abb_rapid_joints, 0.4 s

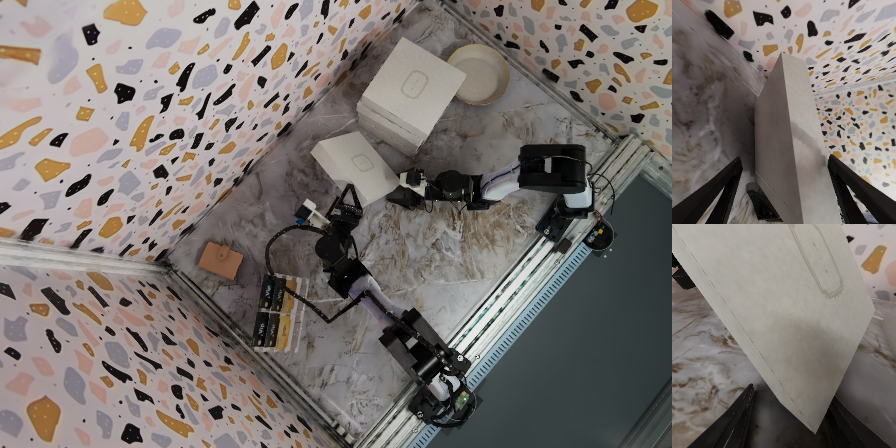R joints 33 126 43 61 2 2, 417 -47 14, 81 47 -34, 50 -87 -1, 66. L joints -11 123 69 37 48 -63, 499 79 131, 50 -85 -18, -15 -29 95, 89. Camera 367 282 1164, 10 -13 -99, -79 -62 0
T_ROB_R: MoveAbsJ [32.7,125.6,43.1,61.3,2.1,2.0], vmax, fine, tool0;
T_ROB_R: g_MoveTo 66.0;
T_ROB_L: MoveAbsJ [-10.7,122.6,69.2,37.3,47.5,-62.7], vmax, fine, tool0;
T_ROB_L: g_MoveTo 88.7;

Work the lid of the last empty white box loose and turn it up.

T_ROB_R: MoveAbsJ [32.6,125.0,43.2,62.2,2.2,2.3], vmax, fine, tool0;
T_ROB_R: g_MoveTo 65.7;
T_ROB_L: MoveAbsJ [-10.8,123.2,68.9,36.4,45.3,-62.2], vmax, fine, tool0;
T_ROB_L: g_MoveTo 88.2;
